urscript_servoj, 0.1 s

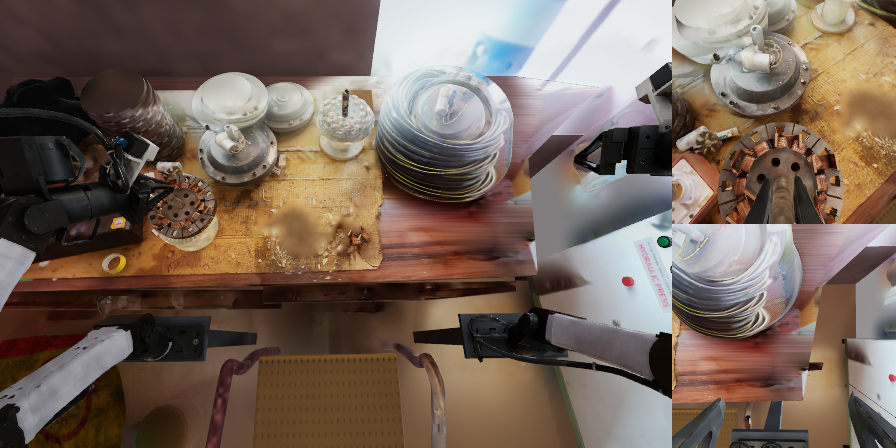R joints -14 77 99 -85 -6 -12, 272 -445 304, 46 1 -89, 0 -100 -1, 92. L joints 2 61 53 -45 25 31, 283 340 196, 57 -40 -72, -59 -81 -2, 14. Camera 3 6 708, 36 -1 -93, -1 -100 0
servoj([-0.2454, 1.3518, 1.7224, -1.4843, -0.1127, -0.2045]) # right
rq_move(0) # right
servoj([0.0390, 1.0576, 0.9294, -0.7882, 0.4373, 0.5327]) # left
rq_move(216) # left

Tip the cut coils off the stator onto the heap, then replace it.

servoj([-0.2952, 1.0274, 0.9020, -0.7478, 0.2368, 0.2489]) # left
rq_move(255) # left
